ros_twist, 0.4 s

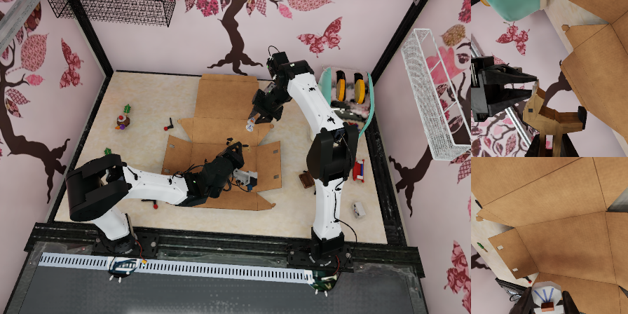R 393 -76 178, 0 50 -87, -25 -84 -49, 25. L 284 -28 169, 91 -35 -21, 1 54 -84, 17. Camera -184 -35 915, 50 1 -87, 6 -100 2

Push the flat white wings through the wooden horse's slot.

right_twist: {linear: {x: -0.025, y: 0.010, z: -0.004}, angular: {x: 0.00, y: 0.01, z: -0.02}}
right_gripper: {position: 0.020}
left_twist: {linear: {x: 0.000, y: 0.000, z: 0.000}, angular: {x: 0.00, y: 0.00, z: 0.00}}
left_gripper: {position: 0.009}
